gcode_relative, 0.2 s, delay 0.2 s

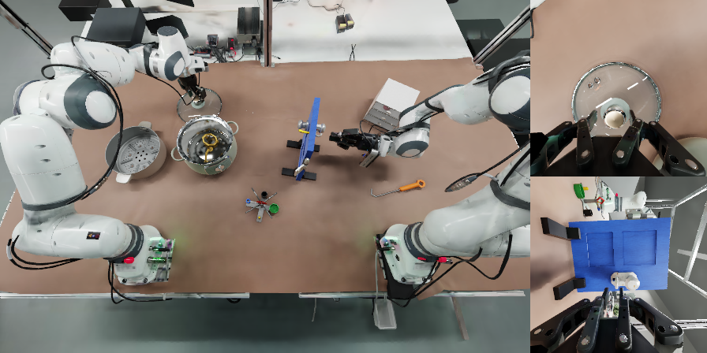R 422 -264 144, 20 98 0, 1 0 100, 22. L 701 374 60, 1 1 -100, -50 -87 -1, 66. Camera -51 22 935, 35 1 -94, 0 -100 -1

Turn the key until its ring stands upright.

T1 G91 G1 X0.0 Y0.0 Z0.0 A0.0 B0.0 C0.0 S21.7
T2 G91 G1 X-1.7 Y-0.1 Z30.0 A-0.3 B0.1 C-0.2 S66.4
